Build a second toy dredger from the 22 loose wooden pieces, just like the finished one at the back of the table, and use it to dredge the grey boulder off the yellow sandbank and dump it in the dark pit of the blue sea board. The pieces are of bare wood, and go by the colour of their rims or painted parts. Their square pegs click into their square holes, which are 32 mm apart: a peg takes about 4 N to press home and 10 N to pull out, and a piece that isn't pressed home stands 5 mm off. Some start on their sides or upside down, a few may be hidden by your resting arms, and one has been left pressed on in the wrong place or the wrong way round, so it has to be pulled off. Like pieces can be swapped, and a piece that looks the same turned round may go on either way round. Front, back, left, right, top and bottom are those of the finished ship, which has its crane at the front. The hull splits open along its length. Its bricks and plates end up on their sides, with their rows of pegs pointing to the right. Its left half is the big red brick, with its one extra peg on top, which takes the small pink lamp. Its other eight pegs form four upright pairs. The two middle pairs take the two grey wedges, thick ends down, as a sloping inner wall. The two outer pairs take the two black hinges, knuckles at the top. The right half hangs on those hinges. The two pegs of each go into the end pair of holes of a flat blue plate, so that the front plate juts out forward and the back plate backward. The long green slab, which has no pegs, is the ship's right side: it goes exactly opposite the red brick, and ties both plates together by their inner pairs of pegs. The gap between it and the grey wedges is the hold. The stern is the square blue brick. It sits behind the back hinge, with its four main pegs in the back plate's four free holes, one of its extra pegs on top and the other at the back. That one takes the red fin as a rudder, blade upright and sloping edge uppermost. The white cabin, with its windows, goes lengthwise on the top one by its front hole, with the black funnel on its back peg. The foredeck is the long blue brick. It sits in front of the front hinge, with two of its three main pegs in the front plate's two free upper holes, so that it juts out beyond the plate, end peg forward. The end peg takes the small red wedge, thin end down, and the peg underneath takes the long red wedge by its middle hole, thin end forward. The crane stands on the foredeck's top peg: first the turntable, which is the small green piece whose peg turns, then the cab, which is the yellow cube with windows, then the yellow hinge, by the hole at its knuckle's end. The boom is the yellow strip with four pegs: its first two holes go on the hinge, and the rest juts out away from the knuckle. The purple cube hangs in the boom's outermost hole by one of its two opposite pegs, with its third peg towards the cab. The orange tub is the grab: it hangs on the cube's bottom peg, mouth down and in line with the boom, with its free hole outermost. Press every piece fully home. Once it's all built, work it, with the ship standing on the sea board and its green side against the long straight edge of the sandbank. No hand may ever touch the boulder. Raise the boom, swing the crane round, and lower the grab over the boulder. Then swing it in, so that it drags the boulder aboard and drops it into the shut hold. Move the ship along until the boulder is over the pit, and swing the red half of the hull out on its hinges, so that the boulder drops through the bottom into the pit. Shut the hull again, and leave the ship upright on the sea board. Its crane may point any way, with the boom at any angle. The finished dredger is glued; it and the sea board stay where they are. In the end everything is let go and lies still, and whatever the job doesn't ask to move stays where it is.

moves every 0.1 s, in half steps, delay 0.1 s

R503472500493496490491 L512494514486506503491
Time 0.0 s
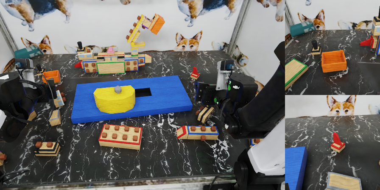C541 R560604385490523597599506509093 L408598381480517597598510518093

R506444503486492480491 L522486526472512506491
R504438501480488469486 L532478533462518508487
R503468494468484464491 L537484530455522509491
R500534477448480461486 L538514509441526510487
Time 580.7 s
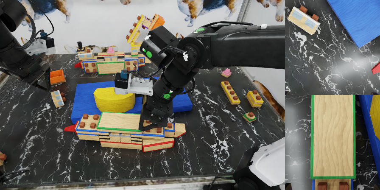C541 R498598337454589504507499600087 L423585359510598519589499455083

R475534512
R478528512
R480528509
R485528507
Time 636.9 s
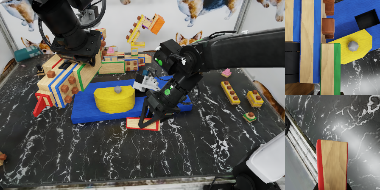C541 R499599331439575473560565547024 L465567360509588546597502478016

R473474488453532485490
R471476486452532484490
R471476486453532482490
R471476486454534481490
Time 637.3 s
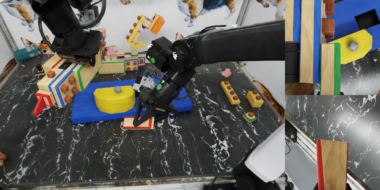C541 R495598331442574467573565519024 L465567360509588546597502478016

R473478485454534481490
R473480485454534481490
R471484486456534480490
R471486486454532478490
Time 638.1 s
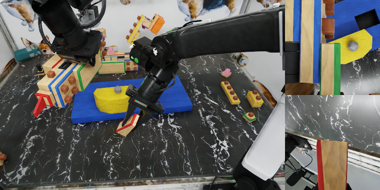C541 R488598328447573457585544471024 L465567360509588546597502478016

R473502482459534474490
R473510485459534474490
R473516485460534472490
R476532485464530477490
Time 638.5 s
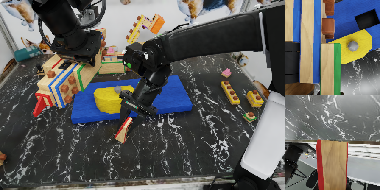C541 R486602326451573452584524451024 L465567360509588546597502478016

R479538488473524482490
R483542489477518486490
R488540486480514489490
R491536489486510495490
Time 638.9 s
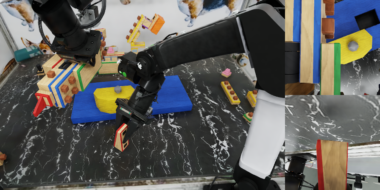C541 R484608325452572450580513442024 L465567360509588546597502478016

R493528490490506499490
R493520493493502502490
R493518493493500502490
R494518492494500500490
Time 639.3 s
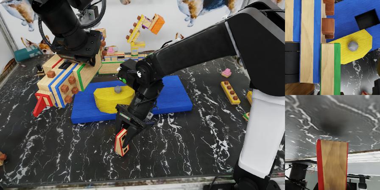C541 R483612325452572450579511440024 L465567360509588546597502478016

R497516489494500500490
R498514490494500500490
R498514490494498500490
R497512492494498500490
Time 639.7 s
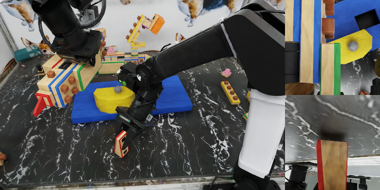C541 R483614325451572451579512440024 L465567360509588546597502478016

R498512490493498499490
R498510490493498499490
R500510489493500499490
R500508489494500500490
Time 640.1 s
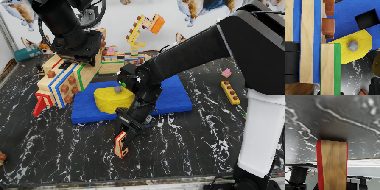C541 R483615325452572450579511439024 L465567360509588546597502478016

R500506489494498500490
R500504492
R501504490
R501502490
R501502490
R501504490
R501504490
R501504490
R501504490
R501502490
R501502490
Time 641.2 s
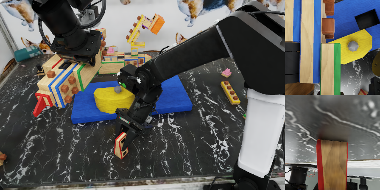C541 R483615325451572450579511439024 L465567360509588546597502478016

R501502493
R501502493
R501502493
R501502493
R501502493
R501502493
R503502494
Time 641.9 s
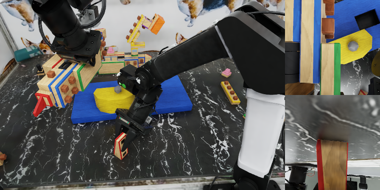C541 R483615324451571449579511439024 L465567360509588546597502478016

R501502496
R503502497
R503502497
R503502497
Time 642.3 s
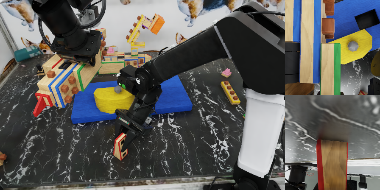C541 R483615324451570449579511440024 L465567360509588546597502478016

R503502497
R504502499
R503502497499500499520
R504502499499500499520
R504502499499500499518
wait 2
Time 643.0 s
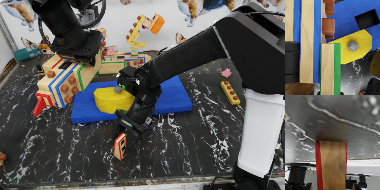C541 R483616324452571448579509440043 L465567360509588546597502478016

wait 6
R509484511
R517470522
R525456532
R522444541504500504500
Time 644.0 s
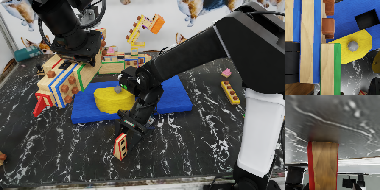C541 R486614326453570447579507439043 L465567360509588546597502478016

R523438539506498506500
R526436533506498506500
R522408543509496514512
R517380555516496524512
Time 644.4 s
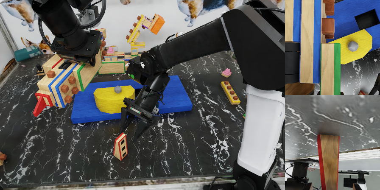C541 R490606333451570448579510439051 L465567360509588546597502478016

R507370556523494536518
R505374544528492543512
R503390528529490545517
R499400524531488546512
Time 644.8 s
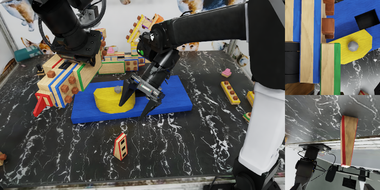C541 R491592340441566454576529442071 L465567360509588546597502478016

R495404523535488547518
R493404524538488550512
R493406524540488550506
R492406526545490552500
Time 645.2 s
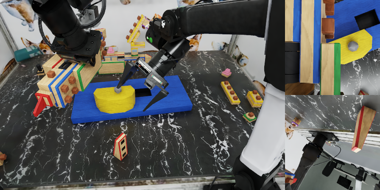C541 R491582343430559459571549450089 L465567360509588546597502478016

R491406527549490553500
R491408524552488553500
R493412521552488550500
R496418518552488547500
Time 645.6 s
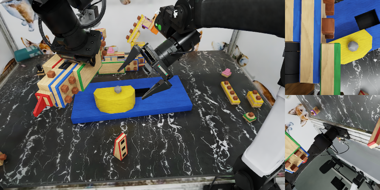C541 R491571346420549466559573466089 L465567360509588546597502478016

R499420516553488546500
R500422514555488547500
R502424510556488546500
R502426510556488546500
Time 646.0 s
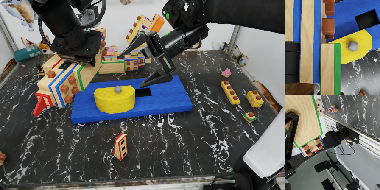C541 R492564347414541471547587483089 L465567360509588546597502478016

R503426508557488544500
R504426507559488543500
R506428506560488541500
R507430504563488541500
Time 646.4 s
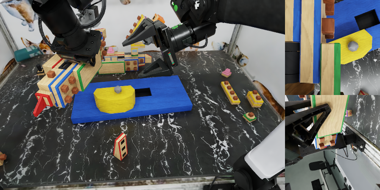C541 R493556348408531475530595506089 L465567360509588546597502478016

R507438507566490536500
R509444511568492533500
R510448513570494528500
R510452513571496527500
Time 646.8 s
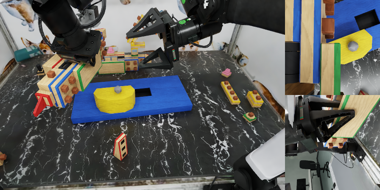C541 R494551349406526479518593531089 L465567360509588546597502478016

R510452513571496527500
R509452514573496526500
R507452515574496524500
R509452514574498524500
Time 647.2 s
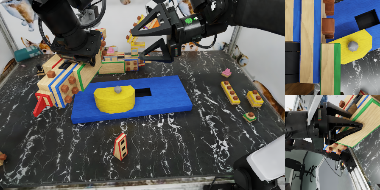C541 R496549350404523483511585552089 L465567360509588546597502478016

R510454513575498523500
R510452513575498523500
R509450514575498520500
R507454513575498520500
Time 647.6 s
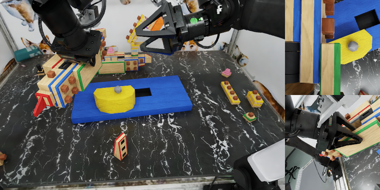C541 R497546352403519489504566575089 L465567360509588546597502478016

R507456513575498520500
R507458513575498520500
R507456513577498518500
R507454513575498517500
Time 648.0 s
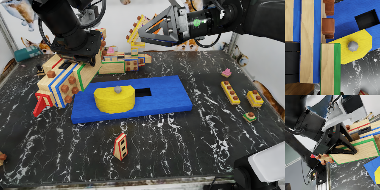C541 R498545354402516492500547588089 L465567360509588546597502478016

R509456511577498516500
R507458510577500516500
R507462510577500516500
R506462511577500516500
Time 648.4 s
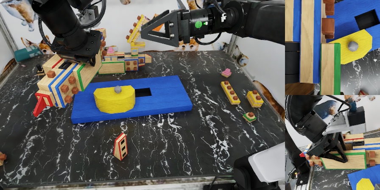C541 R498543356401513495497520598089 L465567360509588546597502478016

R506460514578500514500
R506462514578500514500
R504466513577500513500
R503470514574500513500
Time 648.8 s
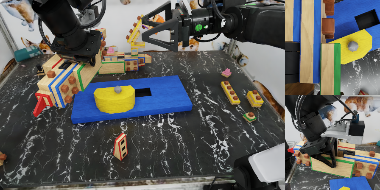C541 R499542358400509497496487599089 L465567360509588546597502478016

R502474516574500513500
R502476518574502513500
R500482523572502511500
R499484524574502510500
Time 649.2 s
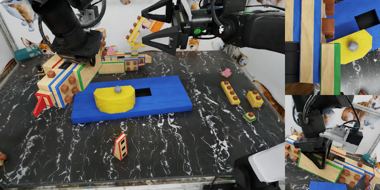C541 R499542360400506498496459591089 L465567360509588546597502478016

R498488526574502510500
R496492524572502509500
R495496526571502510500
R492498526571502510500
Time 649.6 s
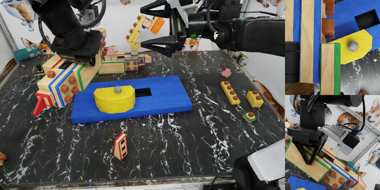C541 R498545363400504498496435576089 L465567360509588546597502478016

R489502526572500509500
R486504526572500509500
R483510526574500510500
R481516523574498510500
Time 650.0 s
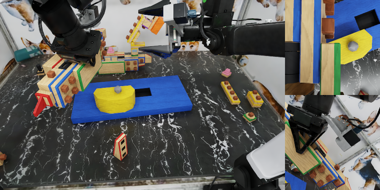C541 R496550368400502498497417555089 L465567360509588546597502478016

R472526520572496509500
R466528518572494509500
R461538512571492510500
R458542509567492512500
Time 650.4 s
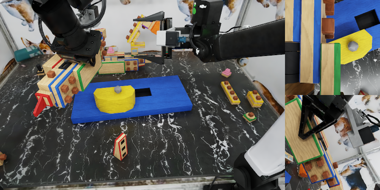C541 R491559371400502493496405531089 L465567360509588546597502478016

R465530505555494509500
R466516501545496511500
R467504496538496509500
R467504496531498508500
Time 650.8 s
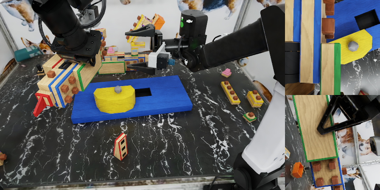C541 R486565370401502488497401514089 L465567360509588546597502478016

R470506499524500507500
R476500502521502507500
R479498505519502507500
R480498506516504507500
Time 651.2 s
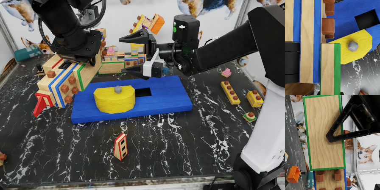C541 R482568368401501484497400508089 L465567360509588546597502478016

R480498506514504505500
R480496506514504505500
R482496507514504505500
R485492510511506505500
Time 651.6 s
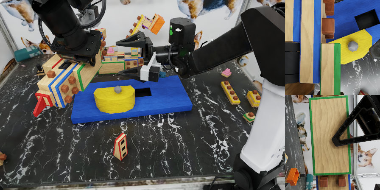C541 R481570367402502482497400506089 L465567360509588546597502478016

R489488512511506505500
R492484511511508505500
R492482511510508507500
R492482511509506506500
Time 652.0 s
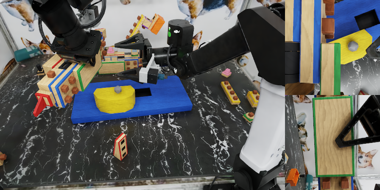C541 R480571367402502483498400504089 L465567360509588546597502478016

R493484510509506506500
R493486510507506504500
R493486510507506504500
R493486510507506504500
R493486510507506504500
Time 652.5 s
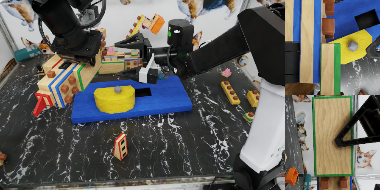C541 R480570367402501483498400503089 L465567360509588546597502478016

R493486510506506506500
R494486509506506506500
R494486509504504504500
R494488509
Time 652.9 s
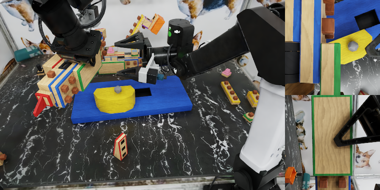C541 R480570368401501483499400501089 L465567360509588546597502478016

R496490507
R496490507
R496490507
R496490507
R496488507
R496490507
R494490506
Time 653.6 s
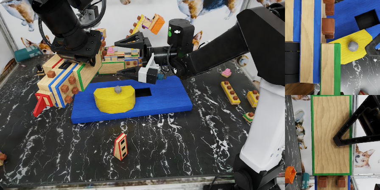C541 R480570368401501484499400502089 L465567360509588546597502478016

R496490504
R496492504
R496490504
R496490504
R470494502501504504500
R449498498502504507500
R438500498503504508500
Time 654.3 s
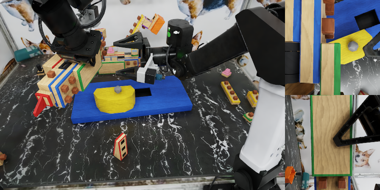C541 R475572367401500483500400503089 L465567360509588546597502478016

R445490502504506507500
R456478511506508508500
R465472511506508506500
R476478510504506504500
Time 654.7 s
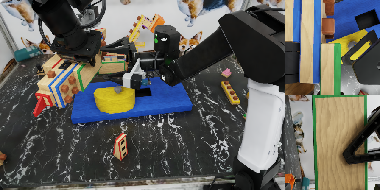C541 R469572366401499484501400502089 L465567360509588546597502478016

R479484510503506503500
R480490509
R478492509
R477492506
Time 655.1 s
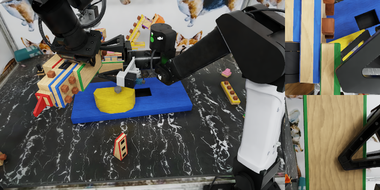C541 R466571366401498485502400501089 L465567360509588546597502478016

R479490507
R479490507
R485490507
R490492507
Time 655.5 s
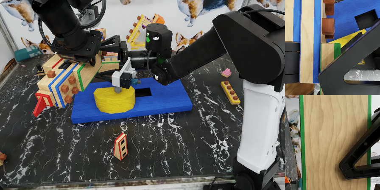C541 R463571366401498485502400502089 L465567360509588546597502478016

R493492507
R496492507
R496492507
R494492506
R494492506
R494492506
R496492507
R496492507
R496492504
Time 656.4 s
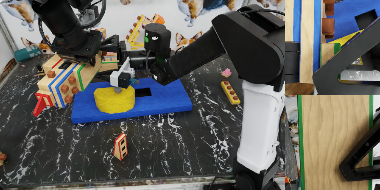C541 R463570366401498486502400502089 L465567360509588546597502478016

R496494504
R496494504
R496494504
R497494506
R497494503
R497496503
R499496501
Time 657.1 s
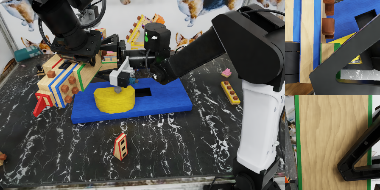C541 R463570366401498486502400501089 L465567360509588546597502478016

R499496501
R499496501
R499496501
R500496503
R499496501
R499496501
hold
R500498503501500501460
R499498501501500501460
R501498501501500501460
R500500500500500500460
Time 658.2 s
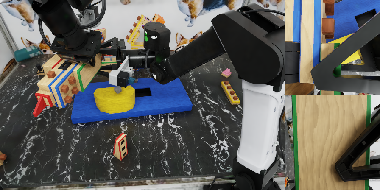C541 R462570366401498486502400501064 L465567360509588546597502478016

R501500501500500500460
R501500501500500500460
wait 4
R501494501503500503490 L499504499497500500490
R500486500504500504490 L499508496
R500478500506500506490 L498512493493500502490
R501472501509500508490 L500516489492500503490
R501466501510500510490 L500520489492500503490
R501460501512500511490 L498524487489502503490
R501460501512500511490 L498522487489502503524
R501460501512500511490 L498522487489502503524
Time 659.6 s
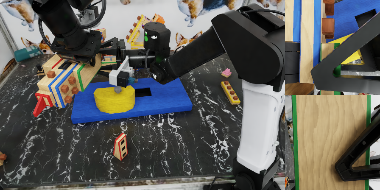C541 R462570366401498486502400501064 L465567360509588546597502478019

R503460500512500511490 L500524486489502503520
R504450499516500512490 L497526483487502504500
R503444497517500514490 L495526482486502506500
R503444497517500514490 L494526480486502506500
